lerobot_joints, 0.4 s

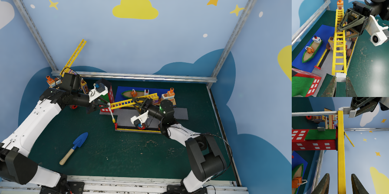R joints 24 94 47 47 -39 -90, 373 -25 244, 46 89 1, -2 0 100, 34. L joints -14 86 85 -53 44 43, 327 107 279, 26 -77 -58, -95 -31 -1, 15. Camera -115 -76 901, 62 -1 -78, 3 -100 3
{"right_j1.pos": 24.4, "right_j2.pos": 93.6, "right_j3.pos": 47.4, "right_j4.pos": 47.3, "right_j5.pos": -39.3, "right_j6.pos": -90.1, "right_grip.pos": 37, "left_j1.pos": -14.1, "left_j2.pos": 85.6, "left_j3.pos": 85.3, "left_j4.pos": -52.6, "left_j5.pos": 43.9, "left_j6.pos": 43.4, "left_grip.pos": 16}

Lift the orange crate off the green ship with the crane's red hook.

{"right_j1.pos": 24.4, "right_j2.pos": 93.6, "right_j3.pos": 47.4, "right_j4.pos": 47.5, "right_j5.pos": -39.0, "right_j6.pos": -90.1, "right_grip.pos": 37, "left_j1.pos": -14.2, "left_j2.pos": 86.7, "left_j3.pos": 85.2, "left_j4.pos": -52.9, "left_j5.pos": 41.6, "left_j6.pos": 42.5, "left_grip.pos": 0}
